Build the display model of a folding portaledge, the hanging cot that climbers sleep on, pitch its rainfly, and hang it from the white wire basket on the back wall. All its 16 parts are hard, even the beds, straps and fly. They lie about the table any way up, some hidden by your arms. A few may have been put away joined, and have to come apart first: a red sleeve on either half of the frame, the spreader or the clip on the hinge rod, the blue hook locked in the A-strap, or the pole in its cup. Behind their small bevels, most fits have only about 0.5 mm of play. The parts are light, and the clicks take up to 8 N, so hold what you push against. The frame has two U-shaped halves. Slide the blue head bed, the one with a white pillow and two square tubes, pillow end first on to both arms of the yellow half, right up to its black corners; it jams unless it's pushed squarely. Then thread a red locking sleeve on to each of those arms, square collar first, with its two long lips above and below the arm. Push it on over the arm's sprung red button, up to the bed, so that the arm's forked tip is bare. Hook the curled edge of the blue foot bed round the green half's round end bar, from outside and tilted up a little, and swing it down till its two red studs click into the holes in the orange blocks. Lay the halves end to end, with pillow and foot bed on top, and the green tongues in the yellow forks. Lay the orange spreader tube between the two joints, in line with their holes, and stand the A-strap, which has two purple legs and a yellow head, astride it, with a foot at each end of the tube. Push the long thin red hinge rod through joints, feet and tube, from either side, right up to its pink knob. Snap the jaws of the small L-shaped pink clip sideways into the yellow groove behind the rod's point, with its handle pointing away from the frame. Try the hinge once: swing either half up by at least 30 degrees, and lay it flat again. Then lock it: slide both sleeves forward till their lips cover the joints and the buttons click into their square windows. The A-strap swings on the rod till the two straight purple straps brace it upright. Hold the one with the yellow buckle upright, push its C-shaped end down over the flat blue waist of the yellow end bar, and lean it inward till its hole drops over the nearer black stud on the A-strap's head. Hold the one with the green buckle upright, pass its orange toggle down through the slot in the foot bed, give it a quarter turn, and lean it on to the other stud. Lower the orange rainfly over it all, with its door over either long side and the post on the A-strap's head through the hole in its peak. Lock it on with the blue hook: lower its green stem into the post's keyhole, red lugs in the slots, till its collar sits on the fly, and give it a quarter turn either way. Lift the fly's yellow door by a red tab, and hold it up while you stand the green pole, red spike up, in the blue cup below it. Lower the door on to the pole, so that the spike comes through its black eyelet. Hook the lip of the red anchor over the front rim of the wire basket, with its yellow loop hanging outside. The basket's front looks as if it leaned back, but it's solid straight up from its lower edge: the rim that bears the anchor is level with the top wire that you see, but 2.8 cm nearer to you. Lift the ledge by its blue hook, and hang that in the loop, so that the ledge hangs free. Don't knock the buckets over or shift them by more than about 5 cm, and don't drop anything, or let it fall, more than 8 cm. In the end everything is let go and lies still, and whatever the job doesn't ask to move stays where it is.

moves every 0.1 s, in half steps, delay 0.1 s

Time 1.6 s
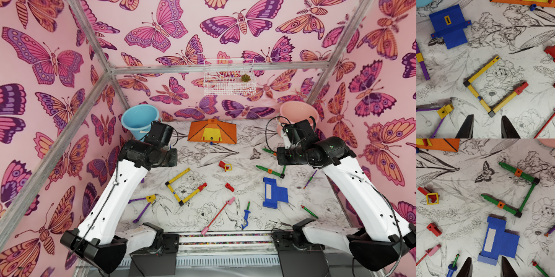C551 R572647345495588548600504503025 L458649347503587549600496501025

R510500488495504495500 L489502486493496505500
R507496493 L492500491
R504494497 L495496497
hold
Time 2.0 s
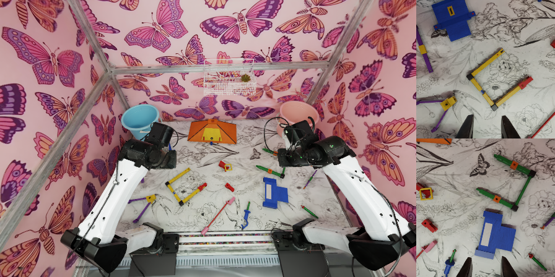C551 R573648344498589545600502500025 L457650345500589545600499503025

hold
hold
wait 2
R481520495494506503500 L520520488506508497500
R466538490487514506500 L539540477509516496500
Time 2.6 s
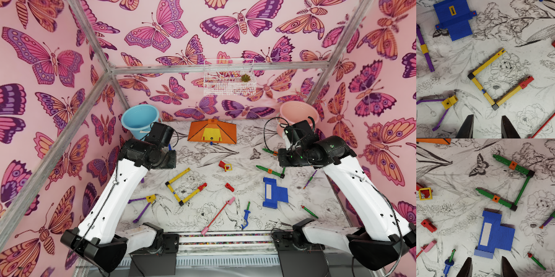C551 R573647343499589545600501500025 L457650345499589546600499503025

R459552487483520507500 L547552469513520494500
R461566485477526508500 L549552469515520493500
R462572480475530509500 L551550477517518491500
R462568480477530508500 L551550481517516491500
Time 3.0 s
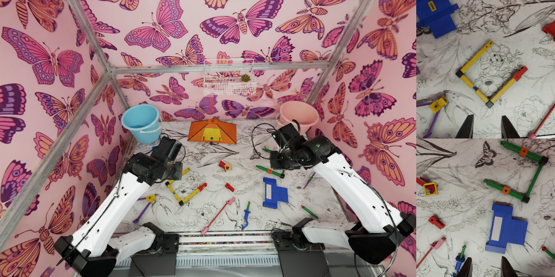C551 R566653342498592538600504494025 L464658337506587548600498490025

R460568479477530508500 L551554481515516491500
R458568481477530510500 L553552480517516491500
R456568481478530512500 L553552480517516491500
R454570480478530512500 L555552480516516489500
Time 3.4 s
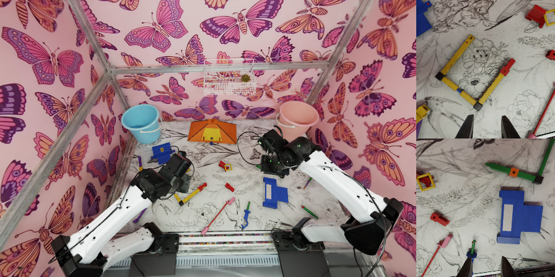C551 R560662339500596529598505481025 L473668331514585551597497478025

R451570478476530512500 L555552480516516489500
R451568476476528512500 L553550480514514489500
R451570476476528512500 L555550480516514489500
R451570474474528513500 L555550480516514489500
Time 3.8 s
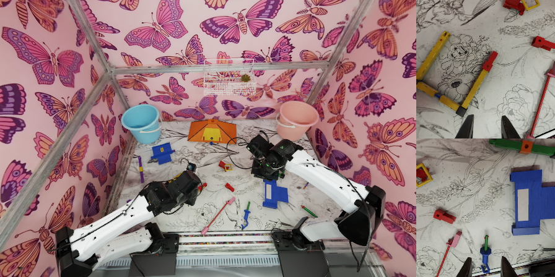C551 R553672337499598519595507468025 L481677325522582553594497465025

R453568474474528513500 L553550478516514487500
R450570472474528513500 L555550478516516487500
R450570470474528513500 L557550478516516487500
R452568470473526511500 L557548480514516487500
